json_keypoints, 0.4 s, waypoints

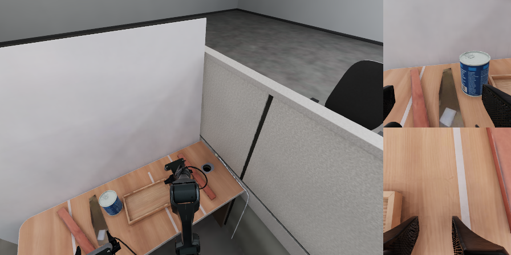R 349 -265 40, 46 -1 -89, -5 -100 -1, 39. L 181 165 171, 97 8 -24, 6 -99 -11, 100. Camera -177 -71 973, 63 -36 -69, -49 -87 0
{"right": {"points": [293.7, -264.1, 146.3, 350.2, -235.7, 40.1, 347.3, -294.9, 39.3]}, "left": {"points": [65.3, 155.0, 199.5, 184.8, 105.1, 164.4, 178.1, 224.1, 177.1]}}

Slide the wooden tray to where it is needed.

{"right": {"points": [265.0, -213.1, 158.8, 321.3, -185.3, 52.5, 318.7, -243.3, 51.8]}}
